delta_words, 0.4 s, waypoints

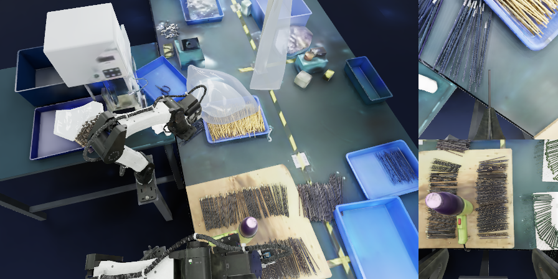R 87 783 50, 46 88 11, 22 0 -98, 93. L -100 994 559, 12 99 11, 80 -3 -60, 0. Camera 1087, 0 88 48, 100 0 0

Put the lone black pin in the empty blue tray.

R right 0 open 1 L left 67 up 7 away 129 tipnear 1 ccw 36 tipleft 2
